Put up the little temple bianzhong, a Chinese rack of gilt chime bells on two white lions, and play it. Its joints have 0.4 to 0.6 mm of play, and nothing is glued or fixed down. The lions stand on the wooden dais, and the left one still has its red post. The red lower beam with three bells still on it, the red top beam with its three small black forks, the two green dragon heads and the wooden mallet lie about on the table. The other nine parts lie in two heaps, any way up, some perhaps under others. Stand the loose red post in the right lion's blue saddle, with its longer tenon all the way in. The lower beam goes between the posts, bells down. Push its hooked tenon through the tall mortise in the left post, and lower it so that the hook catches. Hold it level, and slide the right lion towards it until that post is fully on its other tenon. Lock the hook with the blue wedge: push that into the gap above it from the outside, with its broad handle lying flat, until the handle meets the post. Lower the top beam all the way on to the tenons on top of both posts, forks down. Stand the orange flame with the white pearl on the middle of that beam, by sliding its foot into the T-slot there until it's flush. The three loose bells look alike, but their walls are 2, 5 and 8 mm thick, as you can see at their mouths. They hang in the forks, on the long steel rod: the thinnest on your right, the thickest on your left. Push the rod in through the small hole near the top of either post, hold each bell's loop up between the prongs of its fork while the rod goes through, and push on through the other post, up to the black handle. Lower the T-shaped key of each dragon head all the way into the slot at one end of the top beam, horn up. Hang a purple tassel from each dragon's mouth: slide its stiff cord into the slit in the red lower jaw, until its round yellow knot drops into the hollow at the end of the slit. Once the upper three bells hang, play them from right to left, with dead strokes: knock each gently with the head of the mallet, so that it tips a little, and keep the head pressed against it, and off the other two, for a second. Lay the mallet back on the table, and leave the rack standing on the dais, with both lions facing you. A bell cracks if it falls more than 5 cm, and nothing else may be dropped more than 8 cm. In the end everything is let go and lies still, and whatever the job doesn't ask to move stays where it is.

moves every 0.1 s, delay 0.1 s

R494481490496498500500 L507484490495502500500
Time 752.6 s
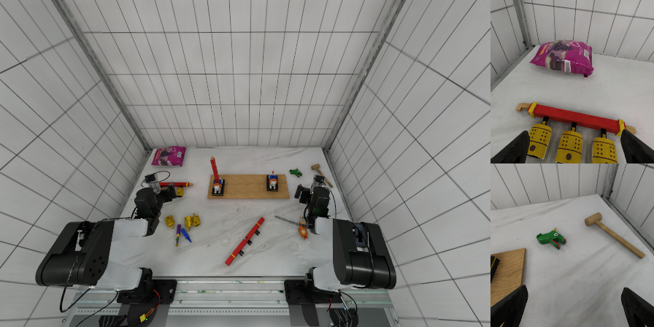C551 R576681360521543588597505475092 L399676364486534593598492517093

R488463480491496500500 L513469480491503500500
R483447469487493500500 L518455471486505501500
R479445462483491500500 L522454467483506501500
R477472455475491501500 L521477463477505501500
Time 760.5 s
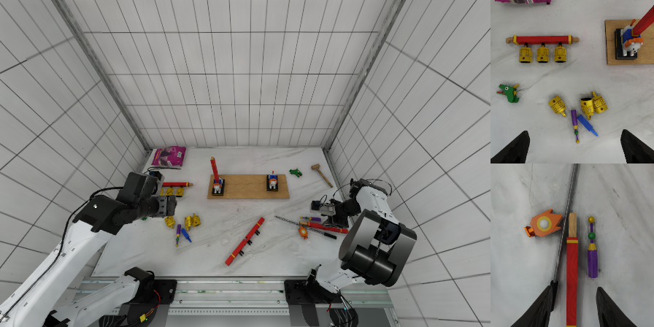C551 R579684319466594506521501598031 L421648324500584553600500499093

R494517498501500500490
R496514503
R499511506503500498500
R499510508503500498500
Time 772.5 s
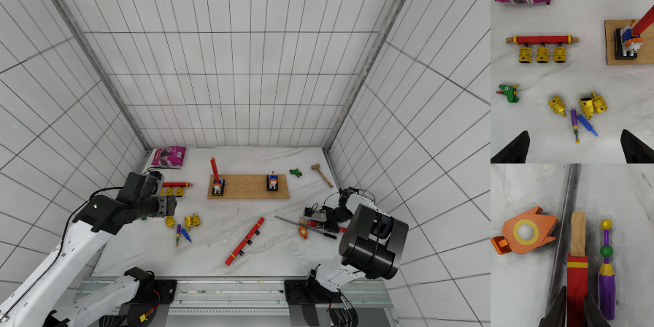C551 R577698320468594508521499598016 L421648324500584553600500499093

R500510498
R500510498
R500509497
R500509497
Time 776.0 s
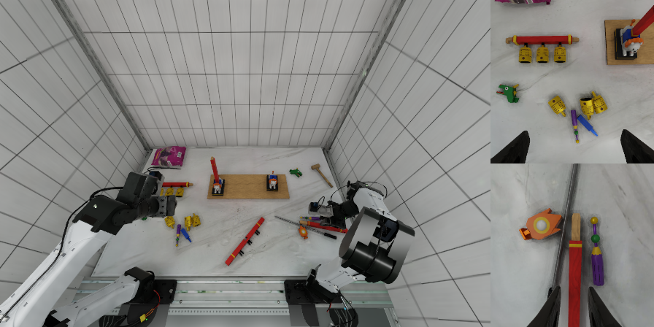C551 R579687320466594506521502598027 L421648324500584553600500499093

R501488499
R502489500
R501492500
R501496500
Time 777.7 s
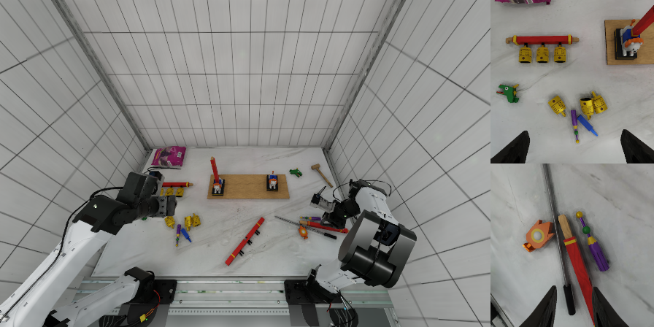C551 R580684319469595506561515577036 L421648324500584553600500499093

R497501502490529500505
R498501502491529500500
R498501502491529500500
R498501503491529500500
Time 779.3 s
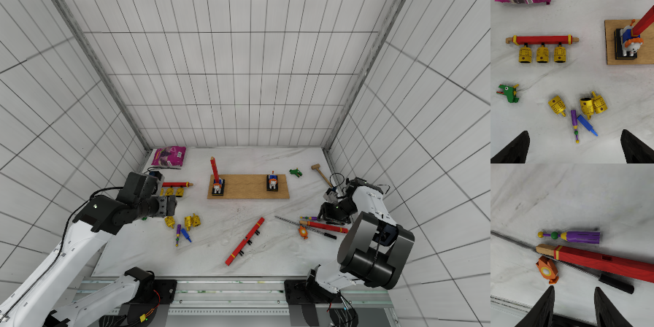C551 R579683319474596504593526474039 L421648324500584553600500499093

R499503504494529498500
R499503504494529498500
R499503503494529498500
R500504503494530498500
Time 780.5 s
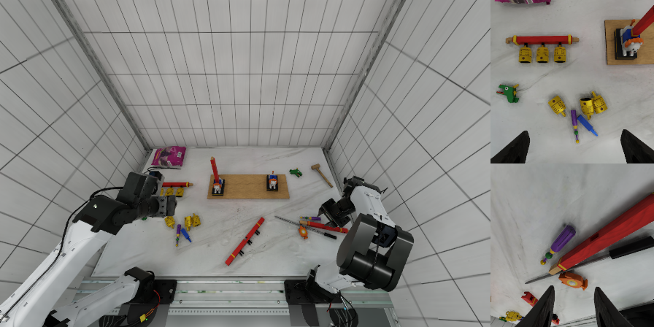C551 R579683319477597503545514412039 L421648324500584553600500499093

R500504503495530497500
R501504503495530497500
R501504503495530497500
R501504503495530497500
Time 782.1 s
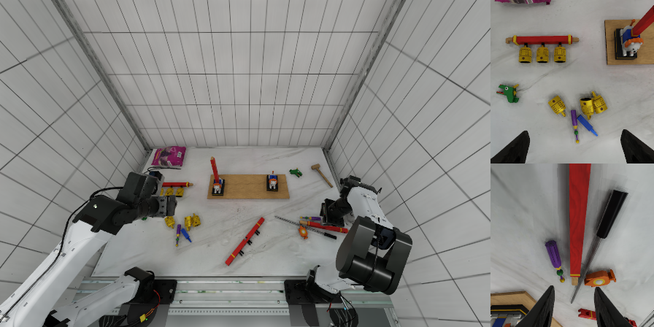C551 R579684320482598504479500402039 L421648324500584553600500499093

hold
hold
hold
hold
R497512499499500500490
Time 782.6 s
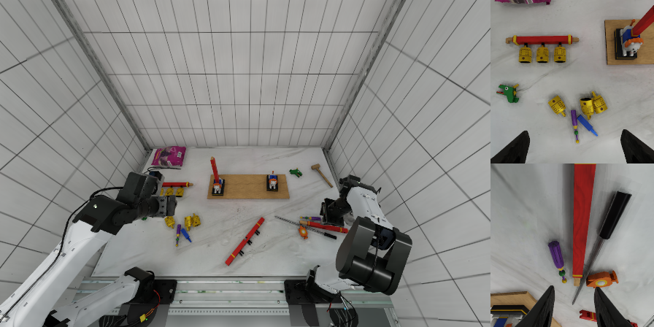C551 R579684320483598504479501402039 L421648324500584553600500499093

R495522499499501500490
R495527499499501500493
R498519503
R501510506
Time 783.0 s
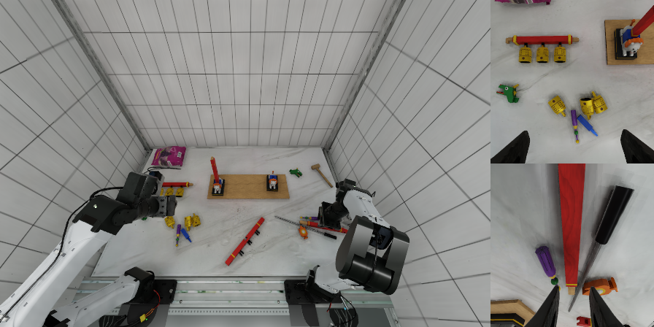C551 R577690319483598504478500402029 L421648324500584553600500499093

R501509506
R500512503
R499515501
R498516500
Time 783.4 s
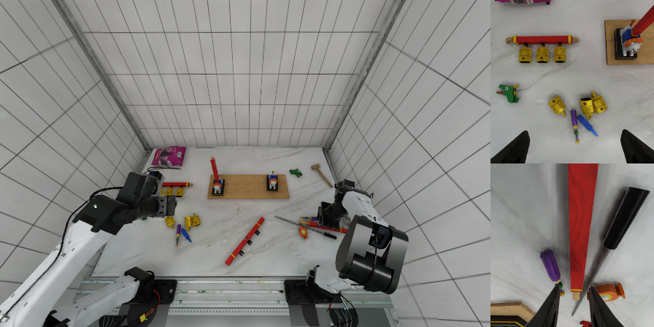C551 R577691320484599505478502402029 L421648324500584553600500499093

R498516501
R499516502
R499514502
R499514501
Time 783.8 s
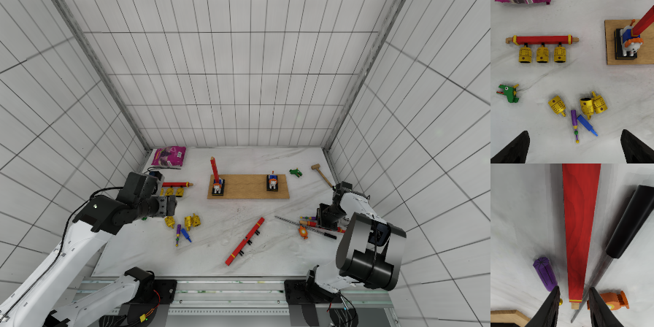C551 R577695320484599505478501402029 L421648324500584553600500499093

R499513501
R499514501
R499513501
R499510500
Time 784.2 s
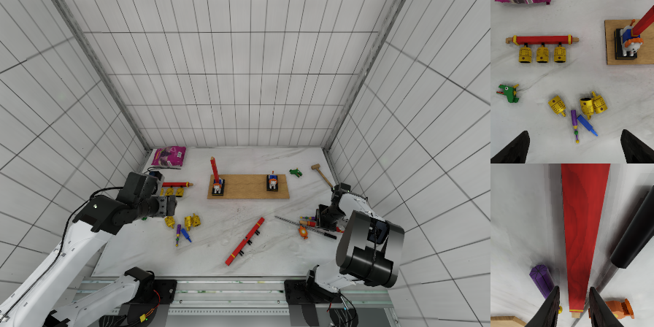C551 R577697320484599505478501402029 L421648324500584553600500499093

R499507500
R499506500
R499506499
R498506499
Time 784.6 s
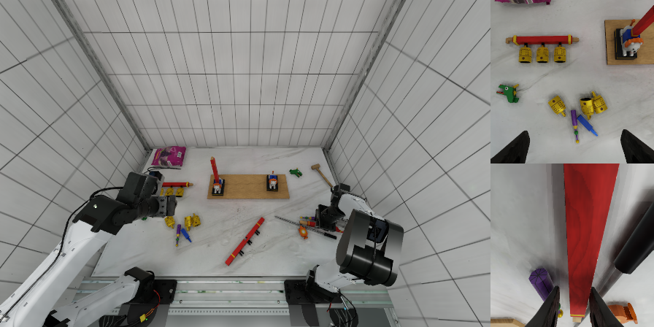C551 R577698321484599505478502402029 L421648324500584553600500499093

R498505499
R499503499
hold
hold
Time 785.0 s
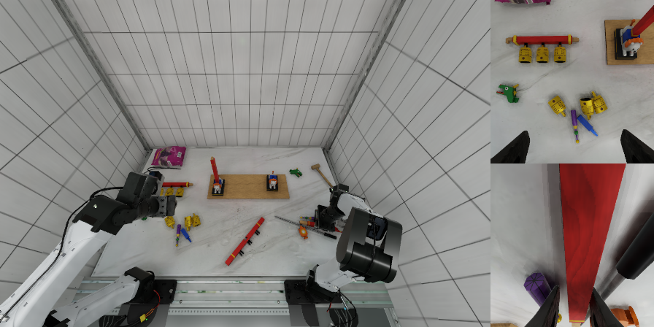C551 R576699320483598504478500402029 L421648324500584553600500499093

hold
R500500500500500500477
R500500500500500500477
R500500500500500500489
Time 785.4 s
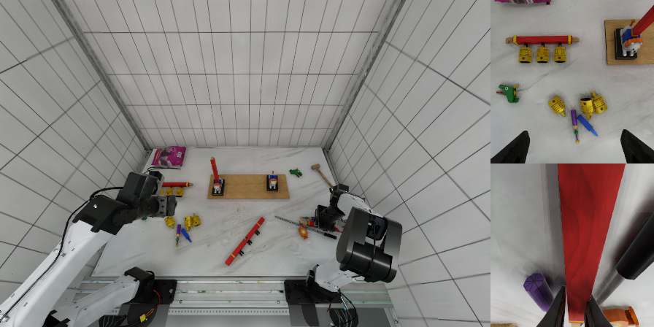C551 R576699320483598504478500402016 L421648324500584553600500499093

R500500500500500500492
R500500500500500500492
R500500500500500500492
R500491500
R500482499
R500469500
R501456501
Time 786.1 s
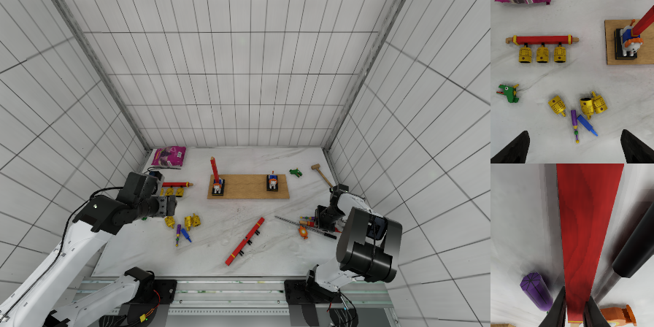C551 R576697320482598502478498402016 L421648324500584553600500499093

R501461503
R500474499
R498487495
R499492496
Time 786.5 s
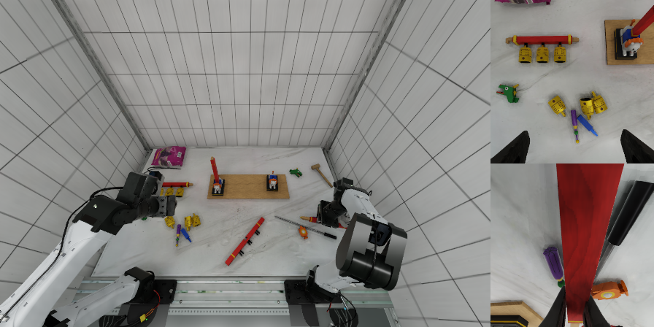C551 R576690321483598503478499402016 L421648324500584554600500499093

R500492498
R501492500
R501492501
R501493503
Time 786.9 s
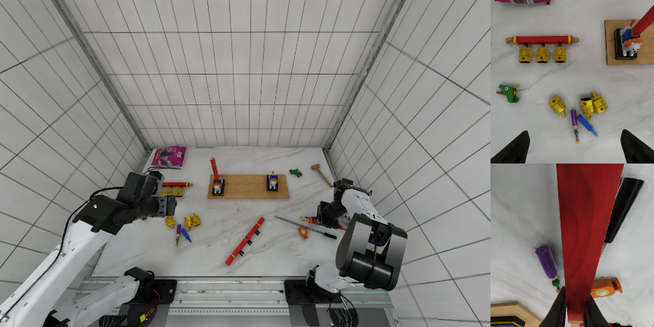C551 R576689320482598502478498402016 L421648324500584554600500499093

R501495503
R500498501
hold
hold
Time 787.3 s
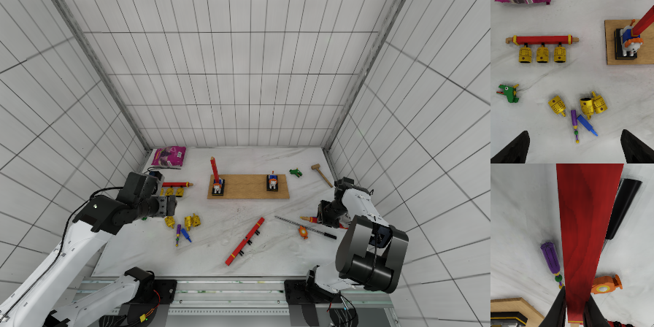C551 R576688320483598504478500402016 L421648324500584554600500499093

hold
R500500504502496497490 L511504509502504498500
R499499507505491495490 L523508519504508496500
R499499509507488493490 L532511526506512494500
R499499512508486491490 L537515529507515494500
R499502512508485491490 L540513530508516493500
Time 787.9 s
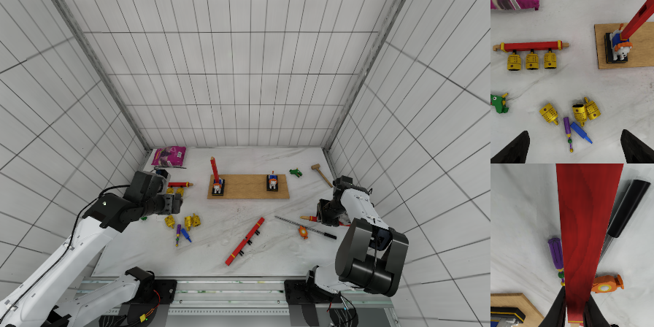C551 R576686322488599508486506401016 L428651329508583555600497491093

R499504511508485491490 L540509529509516493500
R500503512508485491490 L542508529510517492500
R500501513509484490490 L544508528511517492500
R500500514509485490490 L541507525511516492500
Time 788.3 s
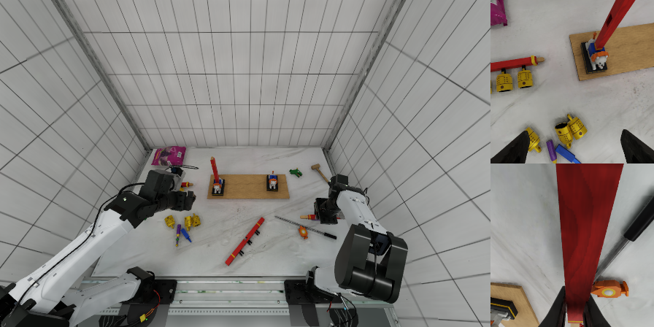C551 R575685326495599514503514401016 L441656338523578559596491474093

R499500514509485489490 L543506524511517492500
R499500515509485489490 L544504525512517492500
R499500515509485490490 L542503523512517493500
R499498516510485489490 L544504522512517493500
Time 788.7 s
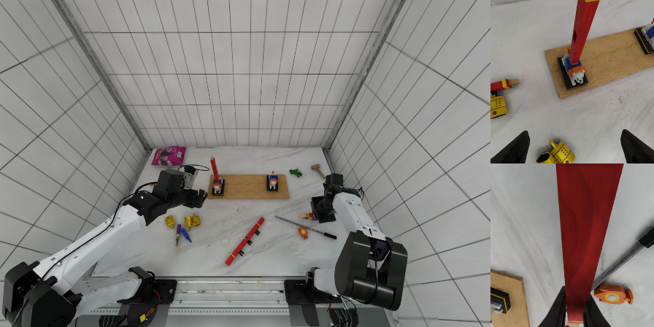C551 R573684328501598520518520404016 L452660344536571560591488460093

R499497516510485489490 L545503522513517493500
R498497516510486489490 L544503521512517493500
R498496517511486489490 L545504520513517493500
R498496518511486488490 L545504520513517492500
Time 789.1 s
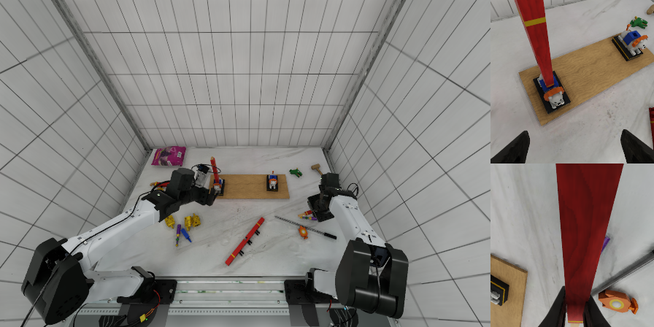C551 R572682331506596528531525408016 L463663349547565560584487448093

R498495519511486489490 L545504519513517492500
R497494521511486488490 L546505518513517493500
R497494521512486488490 L546504517514517493500
R496494521512486488490 L547501517515517492500
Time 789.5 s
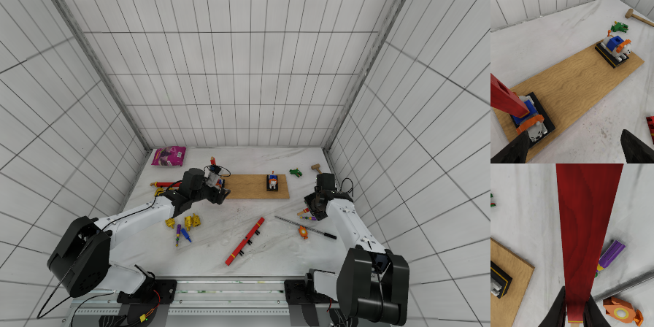C551 R570681335511592537547528416016 L476670354559558556574488434093

R496492522512486488490 L548499516517517491500
R495491525513486487490 L549497516518517490500
R495491525513487488490 L547496514517516490500
R493490525514487487490 L547499511518517490500
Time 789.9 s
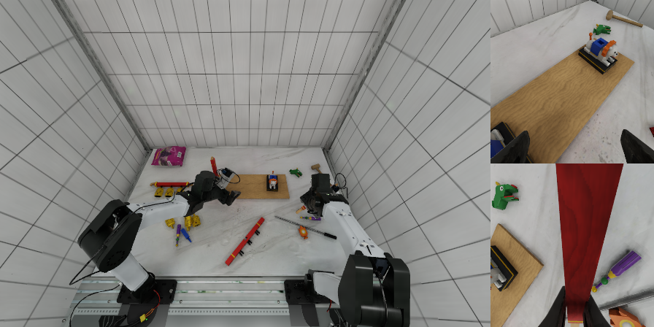C551 R568679339513588545559529425016 L487676358569551552565491424093

R493488526514487487490 L546501508518517490500
R493488526514488488490 L542501505517516491500
R491486529516487487490 L530495503514512492500
R488484531518485485490 L518487503511508493500
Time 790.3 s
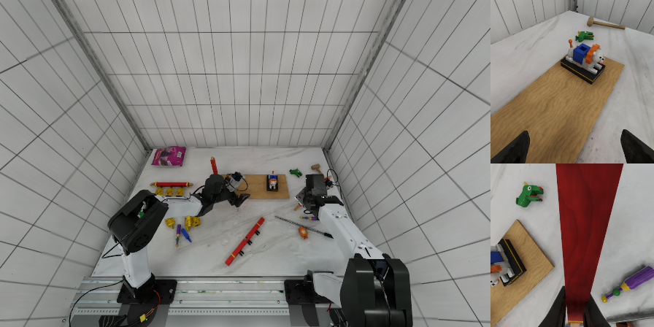C551 R564677344516582556572528437016 L499682359578542547553495415093

R483481534520484483490 L510482504509505494500
R481478537521484483490 L508485503507504496500
R480475538523484483490 L506489502505503497500
R479475538523485483490 L505492502504503498500
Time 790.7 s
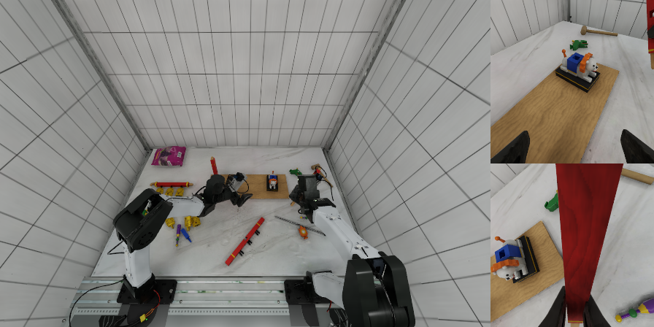C551 R558673351516571568585525453016 L500679359580537547551498414093

R476477537523486482490 L504494502503502498500
R474478537523487482490 L502497501
R471477534524488483490
R470475532525489483490 L499503500
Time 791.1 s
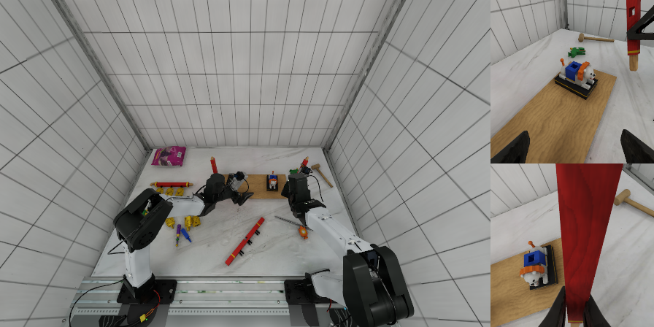C551 R550669359515557581594517471016 L501676360582534546549499413093

R469472527525490485490 L499503500
R472472523524492487490 L499503500
R477473518522494489490 L499502500
R486479514518497493490
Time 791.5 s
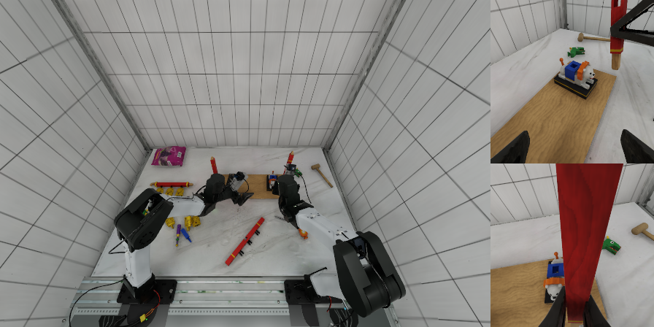C551 R539664365512539591599506485016 L501677360582534546549499413093

R488481510516498495490
R489484508514498496490
R487486506513497496490
R488488505512498496490
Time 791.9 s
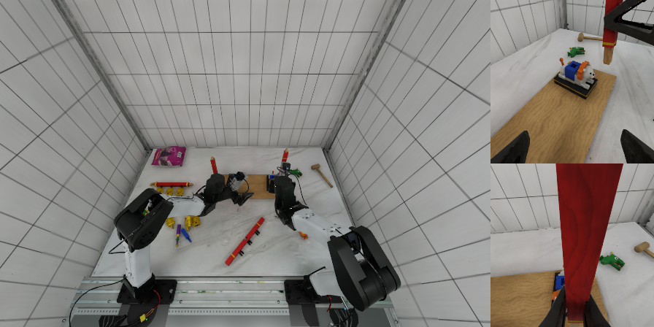C551 R536660366511530595599502488016 L501677360582534546549499413093

R489489504511498497490
R490490504510498498490
R490490503510498498490
R490491503510498498490
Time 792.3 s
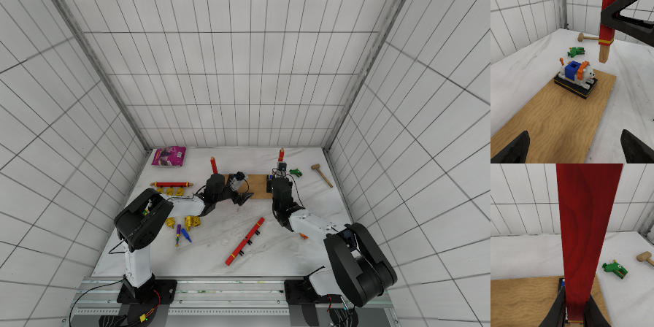C551 R534659367510525596599499490016 L501677360582534546549499413093

R492493502508499499490
R495494502507499500490
R498495502506500501490
R498496502505500501490
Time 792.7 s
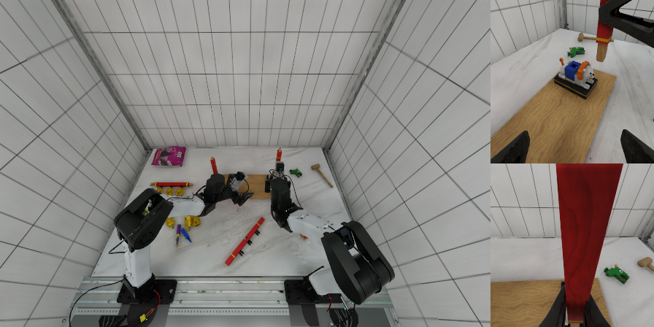C551 R532658367510522597600498491016 L501677360582534546549499413093

R498497501505500501490
R498498501504500501490
R498498501504499501490
R498495502504499501490
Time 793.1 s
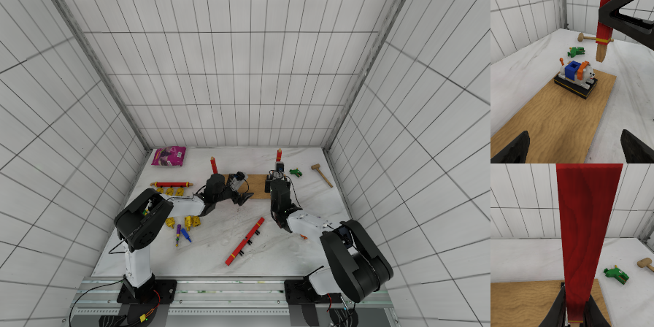C551 R532659367510521597599497490016 L501677360582534546549499413093

R498494502504500501490
R498494501503500501490
R499497501
hold
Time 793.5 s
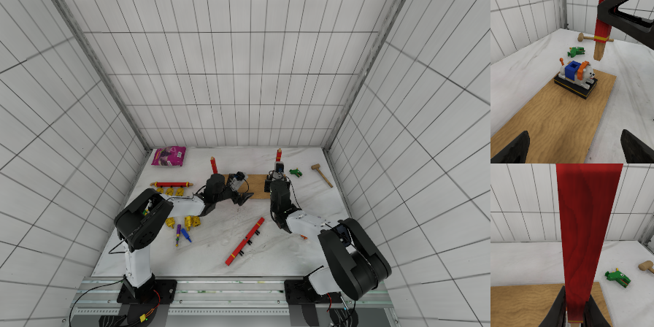C551 R532657367510518598600499491016 L501677360582534546549499413093

hold
hold
hold
R503502511
R506502522
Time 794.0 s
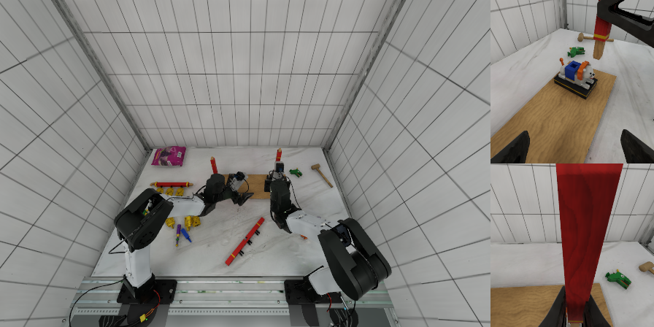C551 R532657368510518598600498491016 L501677360582534546549499413093

R505500532
R504493535
R500489526503499502490
R498495519503498502490
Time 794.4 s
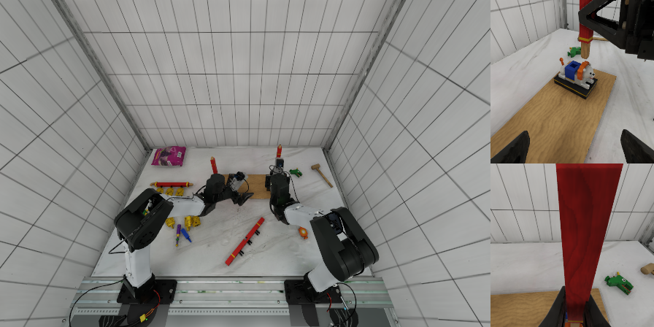C551 R534660377512520597599497489016 L501677360582534546549499413093

R498500515503498501490
R500501512503498501490
R500500509503499501490
R499496507504499502490
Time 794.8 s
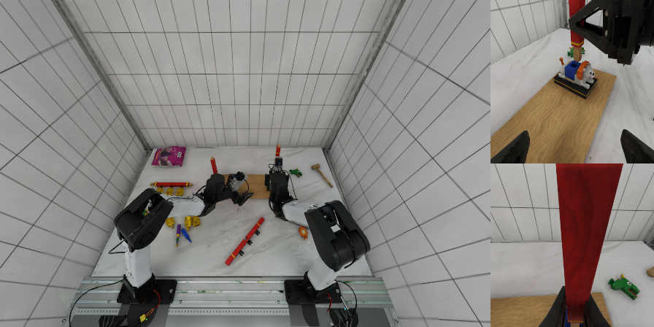C551 R534663379511520597599497489016 L501677360582534546549499413093

R499497505504499502490
R498500504503499501490
R497502503
R497505501
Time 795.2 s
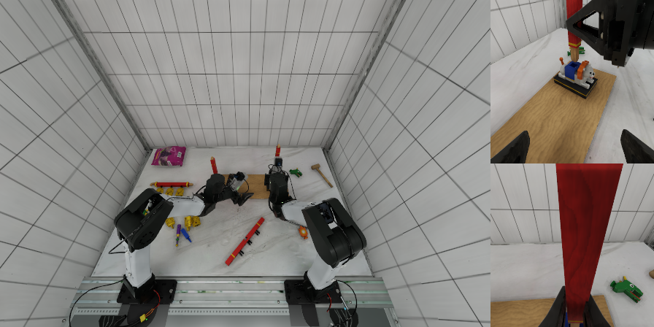C551 R534664380511518598599498489016 L501677360582535546549499413093

R497505500
R499503500
hold
hold
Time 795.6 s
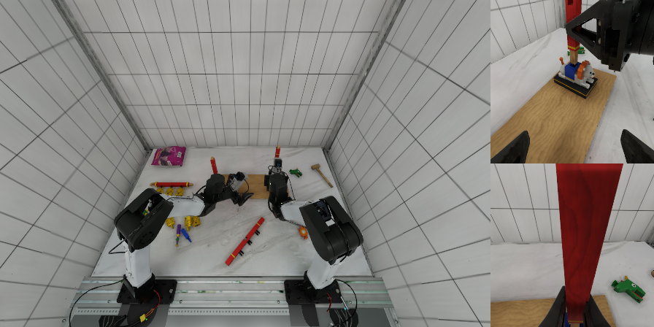C551 R534665380511517598599498489016 L501677360582535546549499413093

hold
hold
hold
hold
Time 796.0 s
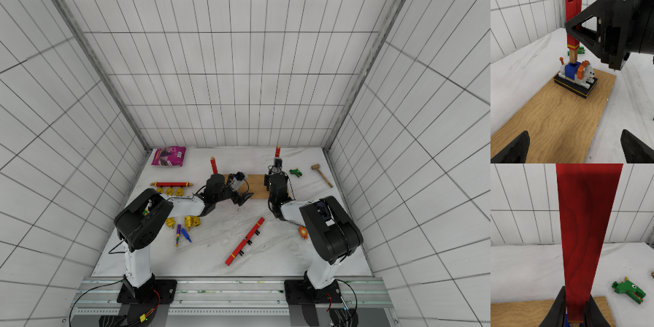C551 R534664380511517598599498489016 L501677360582535546549499413093

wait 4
R500501499
R500502499
R499503499
R499502500
R499502500
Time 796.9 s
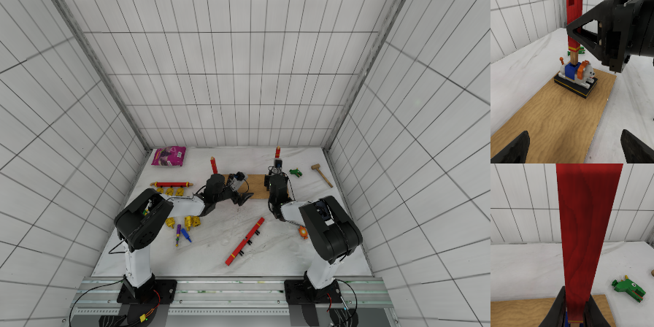C551 R534666380511517598599498489016 L501677360582535546549499413093

R499501500
R499502500
R499502500
R499503500
